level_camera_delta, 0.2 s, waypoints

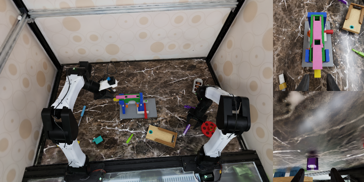R 319 894 339, -26 88 -40, 80 -4 -60, 39. L -134 737 452, 71 70 3, 5 -1 -100, 28. Camera 927, 0 84 54, 100 0 0

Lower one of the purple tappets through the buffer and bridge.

R496512508505501501501 L500500500500500500499
